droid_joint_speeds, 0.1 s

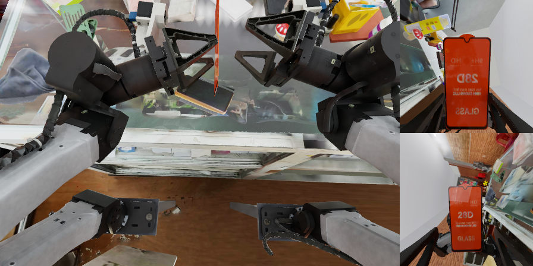R joints 5 76 32 53 -66 87, 297 -48 275, 31 95 7, 21 0 -98, 93. L joints -15 70 28 49 53 -83, 277 16 271, 36 -93 7, -22 -1 97, 73. Camera 50 20 556, 30 1 -95, 4 -100 0

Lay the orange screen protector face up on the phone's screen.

[0.00, 0.00, 0.00, 0.00, 0.00, 0.00, 0.00, 0.00, 0.01, -0.01, 0.03, 0.00, 0.00, 0.26]
